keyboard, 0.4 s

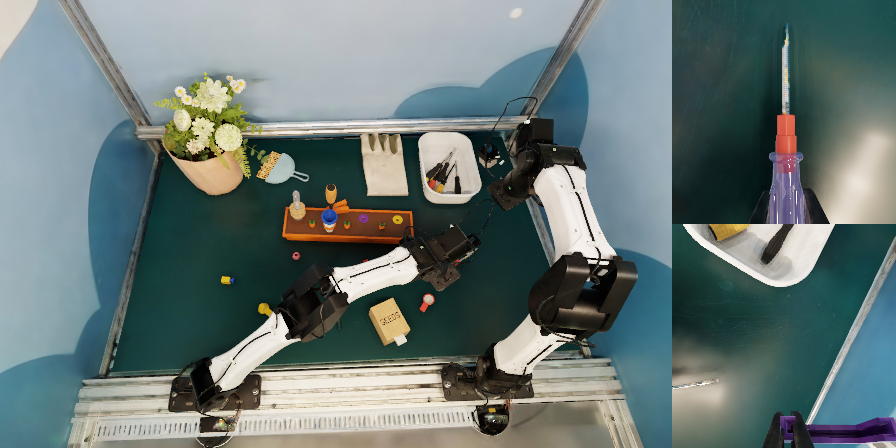R 411 734 496, 16 93 33, 84 -30 45, 7. L 288 897 374, 47 84 27, 49 1 -87, 18. Camera 935, 1 87 49, 100 -1 0

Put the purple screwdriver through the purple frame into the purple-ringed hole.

R> x7 L> d1 r1 w1 x18
